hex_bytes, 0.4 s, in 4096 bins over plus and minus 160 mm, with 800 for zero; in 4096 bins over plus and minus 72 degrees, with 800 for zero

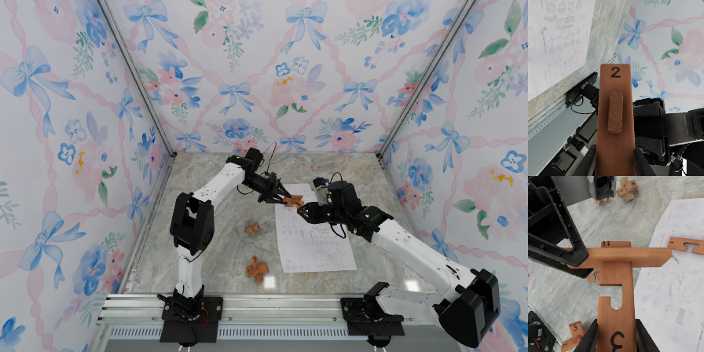R 139 675 392, -62 64 45, 79 50 36, 27. L 83 662 435, 88 35 -32, 44 -84 31, 27. Camera 879, 0 78 63, 100 -1 0

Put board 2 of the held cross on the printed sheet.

8088198057EF805802D1E85A8057AC800800800D0E
